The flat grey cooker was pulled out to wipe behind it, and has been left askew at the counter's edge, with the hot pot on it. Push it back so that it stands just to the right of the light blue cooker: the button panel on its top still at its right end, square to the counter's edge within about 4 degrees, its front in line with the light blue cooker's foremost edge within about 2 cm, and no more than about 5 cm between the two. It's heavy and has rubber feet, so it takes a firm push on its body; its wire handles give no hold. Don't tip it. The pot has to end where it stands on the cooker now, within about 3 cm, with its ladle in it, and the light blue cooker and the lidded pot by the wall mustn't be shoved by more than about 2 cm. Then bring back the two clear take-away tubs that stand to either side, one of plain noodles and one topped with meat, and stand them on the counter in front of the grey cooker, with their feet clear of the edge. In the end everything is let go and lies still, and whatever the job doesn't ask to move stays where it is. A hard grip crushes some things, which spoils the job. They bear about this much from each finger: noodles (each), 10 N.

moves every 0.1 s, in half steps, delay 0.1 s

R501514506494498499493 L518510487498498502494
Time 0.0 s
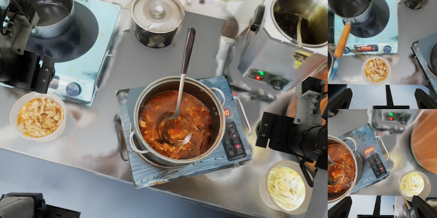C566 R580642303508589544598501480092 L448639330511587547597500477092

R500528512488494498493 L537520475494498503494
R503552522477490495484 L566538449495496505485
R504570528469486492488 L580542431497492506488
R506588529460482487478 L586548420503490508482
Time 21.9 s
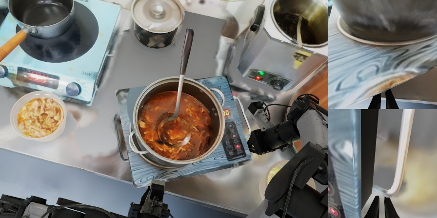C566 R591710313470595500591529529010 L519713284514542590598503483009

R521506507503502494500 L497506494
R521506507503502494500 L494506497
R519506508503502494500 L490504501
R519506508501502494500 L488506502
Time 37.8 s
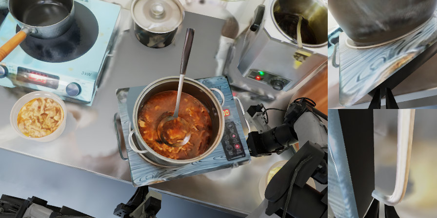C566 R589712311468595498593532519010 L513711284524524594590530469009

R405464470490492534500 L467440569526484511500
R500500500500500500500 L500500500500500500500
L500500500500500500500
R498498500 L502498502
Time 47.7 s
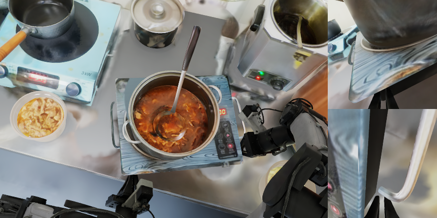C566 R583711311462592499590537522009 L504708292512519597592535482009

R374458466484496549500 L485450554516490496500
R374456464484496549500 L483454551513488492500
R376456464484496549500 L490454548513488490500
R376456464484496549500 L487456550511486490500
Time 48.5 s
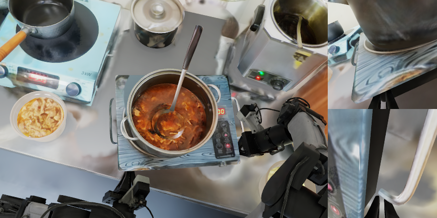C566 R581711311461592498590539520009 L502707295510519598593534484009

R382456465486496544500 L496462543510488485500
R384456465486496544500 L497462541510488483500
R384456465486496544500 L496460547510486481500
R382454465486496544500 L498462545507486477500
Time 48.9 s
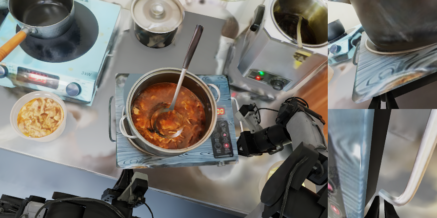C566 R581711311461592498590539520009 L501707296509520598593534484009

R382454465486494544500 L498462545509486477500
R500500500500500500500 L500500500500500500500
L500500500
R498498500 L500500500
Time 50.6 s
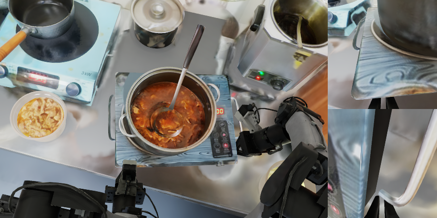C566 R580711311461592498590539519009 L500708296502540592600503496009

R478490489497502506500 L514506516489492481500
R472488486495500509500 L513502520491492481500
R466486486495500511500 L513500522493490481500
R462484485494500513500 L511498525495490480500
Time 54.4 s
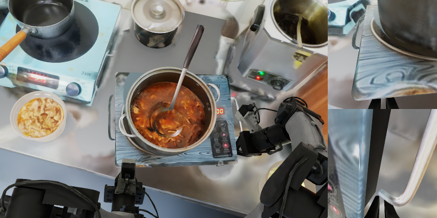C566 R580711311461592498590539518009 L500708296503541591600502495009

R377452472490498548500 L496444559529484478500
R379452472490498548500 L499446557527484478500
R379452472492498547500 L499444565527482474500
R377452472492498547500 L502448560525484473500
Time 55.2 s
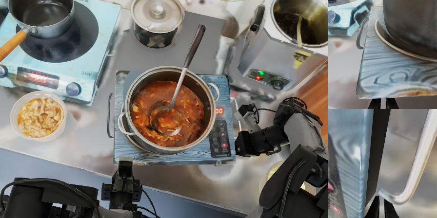C566 R579711311461592500591538516009 L498708297501540592600504497009

R377452470490496548500 L512450563521480463500
R377452470490496548500 L513448569523478461500
R377452470490496548500 L515452567519478459500
R377452468490496548500 L514450575520476457500
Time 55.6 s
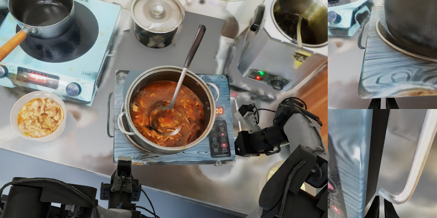C566 R579711311462592500591538515009 L496708298500539592600506497009

R375452468490496548500 L521452568518478453500
R375452468490496548500 L527444583519472443500
R373452469490494548500 L530446577514474440500
R500500500500500500500 L500500500500500500500
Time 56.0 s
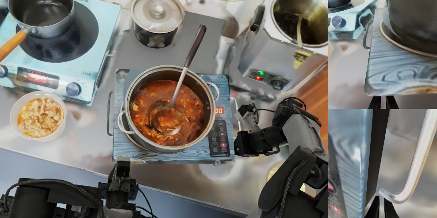C566 R578711311462593501592537513009 L494709299498536593599512498009

L500500500500500500500
R500498500 L502500498505502505500
L504500497
L506500497
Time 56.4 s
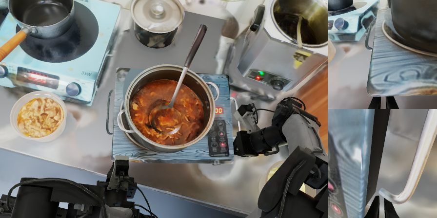C566 R578711311462592501592538514009 L493708300496535594599513499009

L508500497
L508500497
L511504490
L518508483499498496500
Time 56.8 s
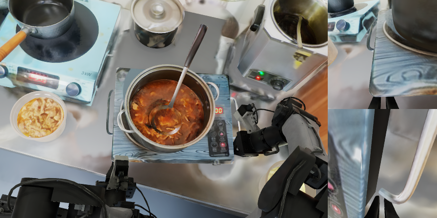C566 R578711311462592501592538514009 L492708300495535594599514499009

L534508483502496498500
L547506486504494499500
L550500493504492499500
L548496498504492501500
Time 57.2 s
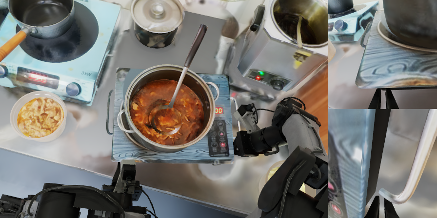C566 R578711311462592501592537514009 L498710298493532595599516502009

L531492504503494504500
L517492506503494504500
L501492510
L496494513
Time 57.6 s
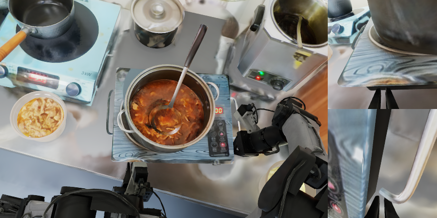C566 R578710311462592501591538515009 L502708298492529595598519503009

L492494513
L491494511
L494486513502500498500
L500478512506502497500
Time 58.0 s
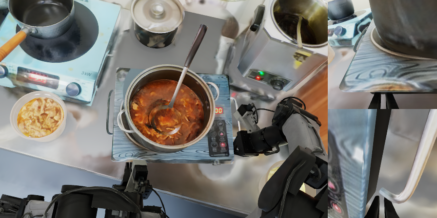C566 R578710311462592501591538515009 L501708299490528596598521504009

L506470513507504495500
L510466513509504495500
L510468513509504495500
L510468513509504493500
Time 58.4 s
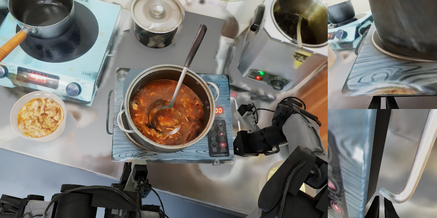C566 R578710311462592501591538515009 L501707300491526596598522504009

L510468513507504493500
L510468513509504493500
L510468513509502493500
L510468513509502491500
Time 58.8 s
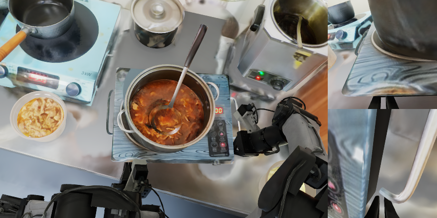C566 R578710311462592501591538514009 L501707300491526596597523503009

L510468513509502491500
L510470511509502491500
L510470511509502493500
L510470511509502493500
L510470511509502493500
L508472511509502493500
L508472511509502493500
L508472511509502493500
R490498497499500504500 L510470513509502493500
R481496494499500506500 L512470513509504493500
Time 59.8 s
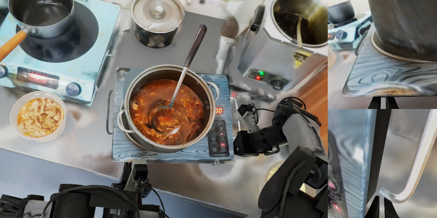C566 R578710311462592501591538514009 L501707300491527596598522503009

R477494493497500510500 L512470513511504492500
R475494493497500510500 L512472513511504492500
R471492492498498512500 L512472513511504492500
R464490491496498515500 L512472515511504492500
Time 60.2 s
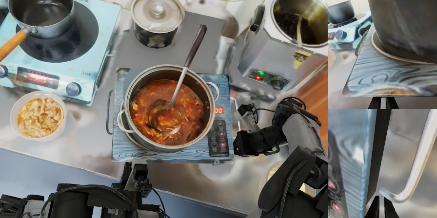C566 R578710311462592501591538514009 L501706300491527596598521503009

R460488489496498517500 L514470514513504492500
R454486486494498519500 L514470514513504492500
R454486486494498519500 L514470514513504492500
R454488486494498519500 L514470514513504492500
R454486486494498519500 L514470514513504492500
R454486486494498519500 L514470514513504492500
R454486486494498519500 L514470514513504492500
R454486486494498519500 L514470514513504492500
R454486486494498519500 L514470514513504492500
R454486486494498519500 L514470514513504492500
R454488486494498519500 L514470514513504492500
R454486486494498519500 L514470514513504492500
R454486486494498519500 L514470514513504492500
R454486486494498519500 L514470514513504492500
R454486486494498519500 L514470514513504492500
R454488486494498519500 L514470514513504492500
R454486486494498519500 L514470514513504492500
R454486486494498519500 L516464516515506492500
R454486486494498519500 L517460518517506494500
R454486486494498519500 L519456518519508493500
R454486486494498519500 L519450520522508495500
R454488486494498519500 L519450520522508495500
R454486486494498519500 L519450520521508493500
R454486486494498519500 L519450520521508493500
R454486486494498519500 L519450518521508493500
R454486486494498519500 L519450520522508495500
R454486486494498519500 L519450520522508495500
R454486486494498519500 L519450520522508495500
R454488486494498519500 L519450520522508495500
R454486486494498519500 L519450520522508495500
R454486486494498519500 L519450520522508495500
R454486486494498519500 L519450520522508495500
R454486486494498519500 L519450520522508495500
R454486486494498519500 L519450520522508495500
R454486486494498519500 L519450520522508495500
R454486486494498519500 L518454516519508493500
R454488486494498519500 L518458514517508494500
R454486486494498519500 L518462512515508494500
R454486486494498519500 L515466510513506494500
R454488486494498519500 L515466510513506494500
R454486486494498519500 L515464510513506494500
R454486486494498519500 L515464510513506494500
R454488486494498519500 L515464510513506494500
R454486486494498519500 L515464510513506494500
R454486486494498519500 L515464510513506494500
R454486486494498519500 L515464510513506494500
R454486486494498519500 L515464510513506494500
R454488486494498519500 L515464510513506494500
R454486486494498519500 L515466510513506494500
R454486486494498519500 L515464510513506494500
R454488486494498519500 L515464510513506494500
R454486486494498519500 L515464510513506494500
R454486486494498519500 L515464510513506494500
R442484486493496523500 L514460514515506494500
R431480483492496527500 L513458518517506494500
R423478480492496531500 L513456520519506493500
R416476479490494534500 L513454522519506493500
R412474477491494536500 L513454522521506493500
R406472474489494538500 L513452524521506493500
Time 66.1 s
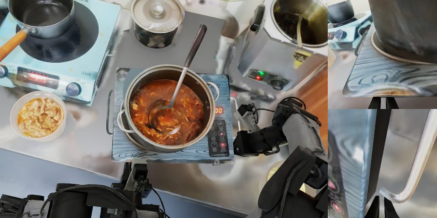C566 R578710311462592501591538514009 L501706300492527596598520503009

R404470475489494540500 L511450525522504495500
R400470473489492542500 L512450527524504495500
R398468473487492542500 L512450527524504495500
R395468472488492544500 L512450527524504495500
R395468472488492544500 L512450529524504495500
R395468472487494542500 L512448529523504493500
R395468472487494542500 L510448531523504493500
R393468472487494542500 L508448533525504491500
R393468472487494542500 L508448533525504491500
R393468470487496542500 L507448535525502491500
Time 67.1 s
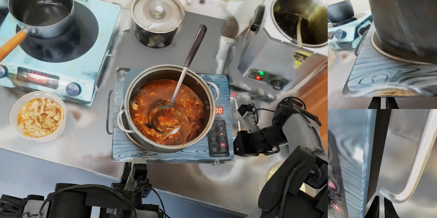C566 R578710311461592501591538514009 L501706300492528596598519503009

R393468470487496542500 L507448537525502491500
R391468470487496542500 L505448538525502489500
R391468470489496542500 L505446540527500488500
R391468470489496542500 L506446542527500488500
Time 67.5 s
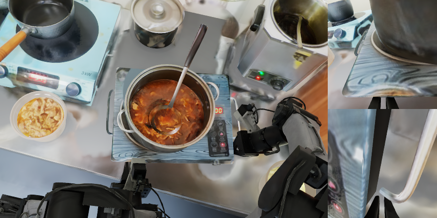C566 R578710311461592501591539513009 L501706300492528596598517503009

R393468470489496540500 L507446539527500490500
R393470470489496540500 L507446539529500490500
R393470470489496540500 L506446542529500488500
R393470470489496538500 L506446542529500488500
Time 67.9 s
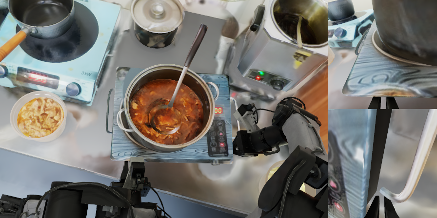C566 R577710311460592501591539513009 L501706301492528596599517504009

R391470470491496538500 L504446544529500488500
R391470470491496538500 L504446546529498488500
R391470470491496538500 L502444546530498486500
R391470470491494538500 L501442552532496486500
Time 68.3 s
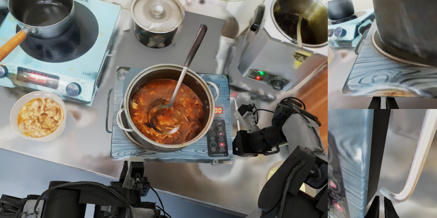C566 R577710311460592501591540510009 L500706301492528596599515504009

R391470470493494537500 L503444550530496486500
R393470472493494535500 L504444546530498486500
R393470472493494535500 L504442548530498486500
R395470472493494535500 L503440552532496484500
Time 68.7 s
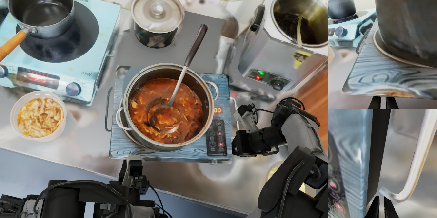C566 R576710310459591501591541509009 L500706302491528596599514505009

R393470472495494535500 L503442550530496484500
R398470473494494533500 L507438550532498484500
R396470474494492533500 L506440548532498484500
R398470475496492533500 L508442543532498484500
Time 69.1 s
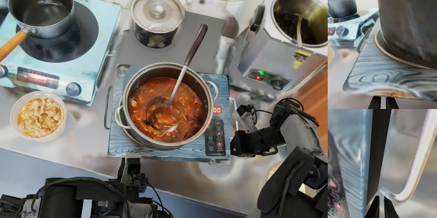C566 R575710310458591501590542508009 L498706304489529595599512507009

R402468477496494533500 L514438543534500483500
R402468477496494533500 L513440541532500484500
R402468477496494531500 L513440539532500484500
R404470478498494531500 L516436542534500483500
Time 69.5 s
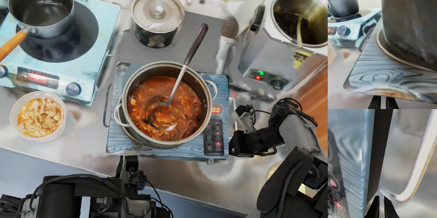C566 R574710310457590501590542507009 L497706304489528595599511508009

R404470478498492531500 L513440541532500484500
R402470479498492531500 L513440541532500482500
R407470480498492529500 L517440536532500482500
R407470480498494529500 L519438536534502481500
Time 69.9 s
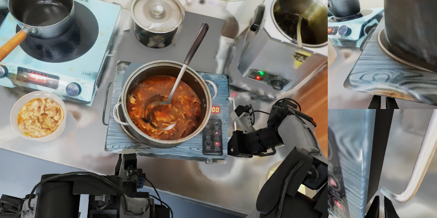C566 R573710310457590501590543507009 L496706306487528595599511510009

R409470482498494529500 L519438534534502481500
R409470482500494528500 L519438534534502481500
R415472483499492526500 L518442532532500482500
R421474484501492524500 L516448530528500484500
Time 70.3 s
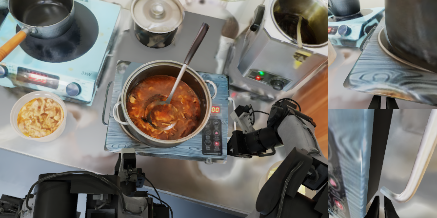C566 R573710310457590502590543505009 L496706306488529595599510510009

R421474484499492524500 L516446530528500484500
R423474482499492524500 L518448530528500484500
R427474480499492524500 L520452528528500484500
R427474480499492524500 L520450528528500484500
R428474477499492524500 L522454525528500484500
R432476477499492524500 L526456525528500484500
R436476474499492524500 L527458523528500484500
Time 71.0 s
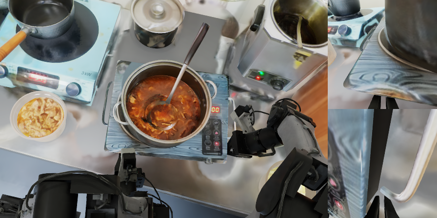C566 R573710310457590502590543505009 L496706306488529595599509510009

R438476472499492524500 L529460520528502486500
R441476469499490524500 L531464520529502488500
R445476467499490524500 L533466518529502490500
R449476466499492522500 L534468516527504490500
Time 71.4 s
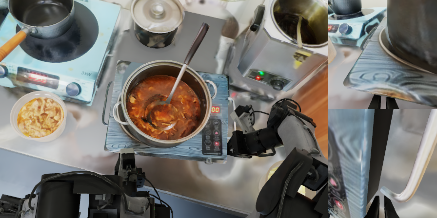C566 R573710310456590502590543506009 L496706306486528595599508512009

R449476464499492522500 L536470515527506490500
R449476466497492521500 L536470515525506489500
R449476466496492519500 L534470516525506489500
R451476468496492519500 L534470516523508489500
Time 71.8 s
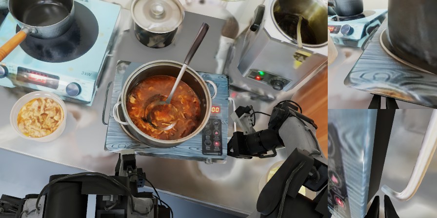C566 R573710310455589503589545507009 L496706306485526595599508513009

R451476468496494519500 L534470516523508489500
R451476468496494519500 L534470516523508489500
R430472477496494527500 L531458520525508489500
R415466485495494537500 L527450523526506486500
R410466488495494537500 L526446525528506486500
R406464488495494537500 L524442529528506486500
R404464489495494537500 L522440531530506484500
R402464491495494537500 L521438534530506484500
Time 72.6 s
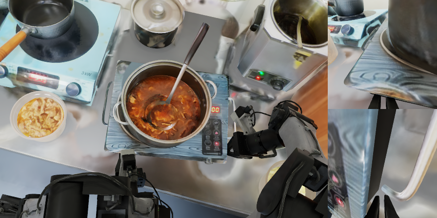C566 R573710310454589503589545507009 L496706306485526595599507513009

R400464491495496537500 L519436536530506482500
R398464491495496537500 L519436538532504482500
R402464491497496535500 L521436536532504482500
R404466491499496534500 L522436531532504484500
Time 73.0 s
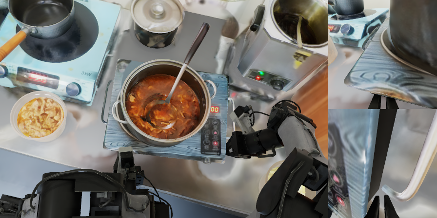C566 R571710310454589502589546506009 L495706307485527595599507514009

R406466490498496533500 L522434531534504481500
R404466491498496533500 L521434534534502479500
R404466491500496532500 L521434536535500477500
R404466491500494532500 L519434538535500477500
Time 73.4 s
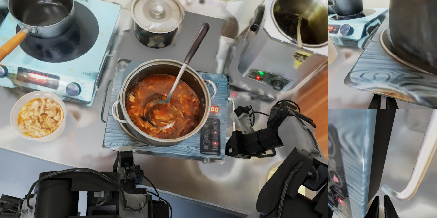C566 R571710310453588502588546504009 L495706307486528595599507513009

R404468493502494530500 L519432538535500477500
R406466492502494530500 L521432536535502477500
R408468492504496530500 L523432535535500477500
R410468492504496528500 L523430533537500477500
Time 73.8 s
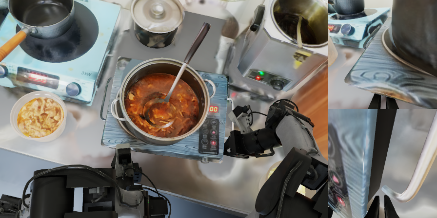C566 R570710310453588501588547503009 L494707309485528595599506514009

R410468494506496527500 L525430533537500475500
R410468494506494527500 L523430535537498473500
R410468494506494527500 L523430537537498473500
R410468494506492527500 L521428538539496473500
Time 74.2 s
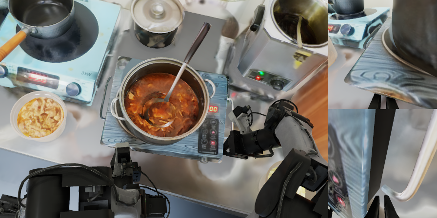C566 R569710310453588502588547501009 L493707310485528595599506514009

R412468494505494526500 L523428535538496471500
R413468496507494525500 L523426535538496471500
R413468496507494525500 L523426537538496471500
R413468496507492525500 L521426538538494469500
